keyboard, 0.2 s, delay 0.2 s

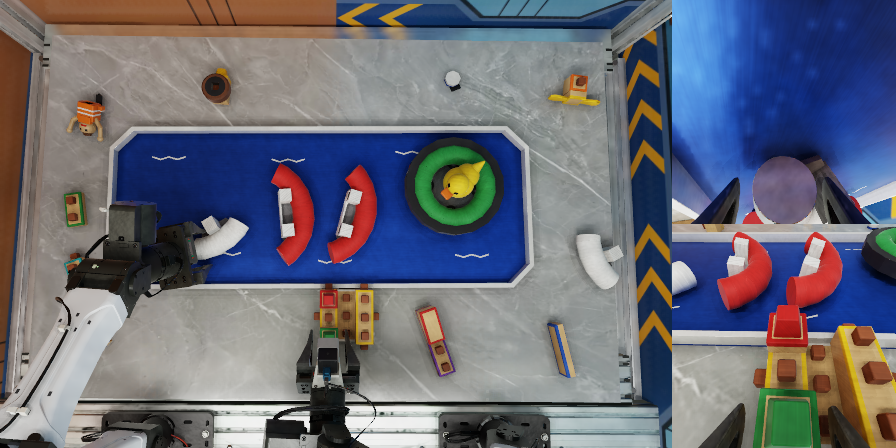R -7 811 -124, 1 50 86, 100 -1 0, 57. L -241 829 32, 32 93 20, -19 -14 97, 61. Camera 860, 1 100 10, 100 -1 0

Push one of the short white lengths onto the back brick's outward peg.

L> d1
